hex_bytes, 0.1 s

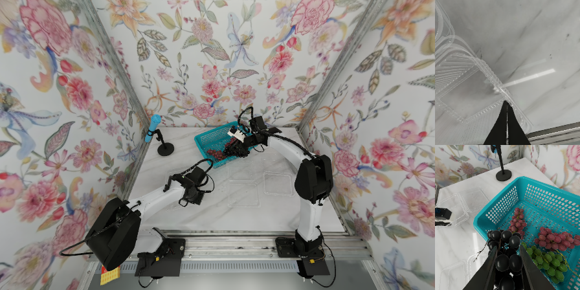R 82 629 507, -74 65 18, 34 13 93, 32. L -115 760 264, 5 99 13, 95 -1 -32, 0. Camera 797, 0 77 64, 100 0 0

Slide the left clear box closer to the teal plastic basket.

7B67977E18617DA7B8B4D80F8718017FF800818FFF
